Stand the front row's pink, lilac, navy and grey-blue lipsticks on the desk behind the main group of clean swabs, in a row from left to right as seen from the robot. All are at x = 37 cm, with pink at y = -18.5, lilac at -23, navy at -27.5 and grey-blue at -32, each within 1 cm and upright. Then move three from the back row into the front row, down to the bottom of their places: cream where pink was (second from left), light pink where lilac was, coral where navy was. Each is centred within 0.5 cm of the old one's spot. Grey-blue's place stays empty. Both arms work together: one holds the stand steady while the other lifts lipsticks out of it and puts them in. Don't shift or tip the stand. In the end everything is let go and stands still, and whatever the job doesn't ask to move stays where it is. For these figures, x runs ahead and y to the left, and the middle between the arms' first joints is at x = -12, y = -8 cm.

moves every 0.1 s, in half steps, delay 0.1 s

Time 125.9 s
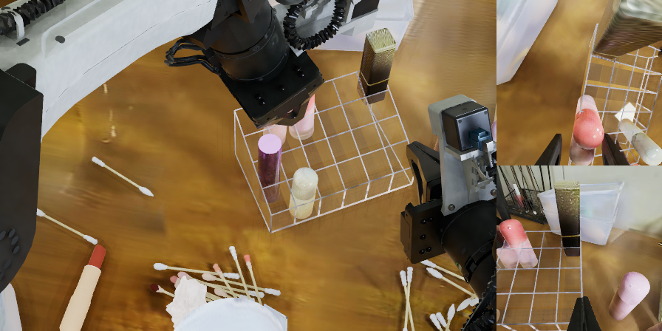C559 R538680366466526590593499536001 L508673374528595515551499414037

R499506496 L498496500
R500506498 L498496498
R500506498 L498496498
R500506498 L500496498
R500506498 L500496498
R500506498 L500496498
R500506498 L500496500
R499506496 L500496500
R500506498 L502496502
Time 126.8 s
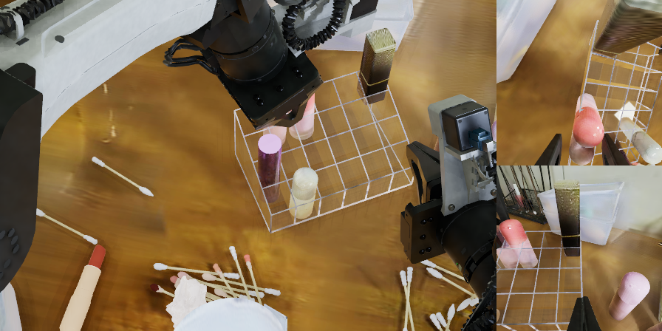C559 R538680366466526590593499536001 L508673374527595515551499414037

R500506498 L502496502
R500506498 L502492502
R499506496 L502490500502500498500
R500506498 L502492498
R499506496 L500494498
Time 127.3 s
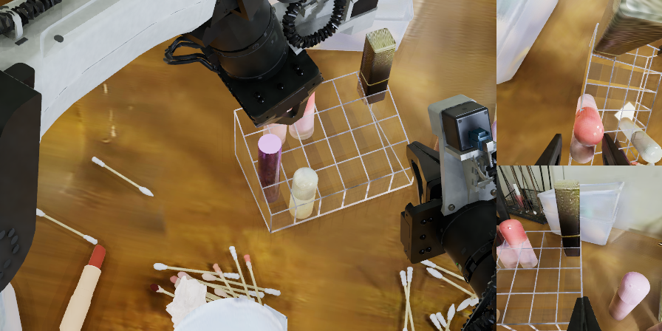C559 R538680366466526590593499536001 L508672374528595515551499414038

R499506496 L502496498502500500494
R500506498 L502498498502500500494
R500506498 L500498498502500500482
R500506498 L500498498502500500482
R500506498 L500498498502500500483
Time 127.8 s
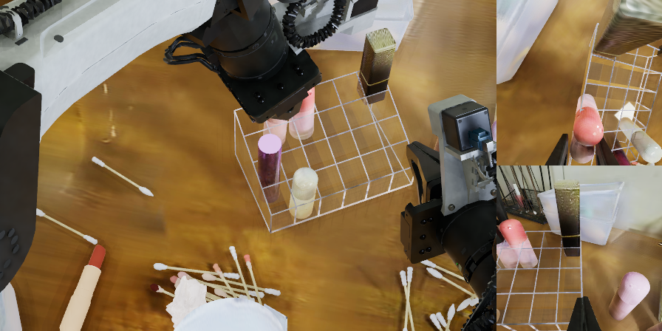C559 R538680366466526590593499536001 L508672374528595515551499414023

R499506496 L500498498502500500486
R499506496 L500498498502500500491
R500506498 L502498498502500500491
R500506498 L499486496502500498491
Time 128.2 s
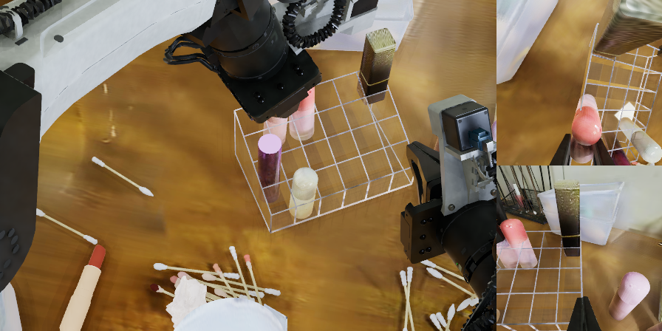C559 R538680366466526590593499536001 L508672374528595515551499414021

R500506498 L497472496504500497490
R500506498 L495442495509500495490
R499506496 L495412491515500490490
R500506498 L495388491518500487490
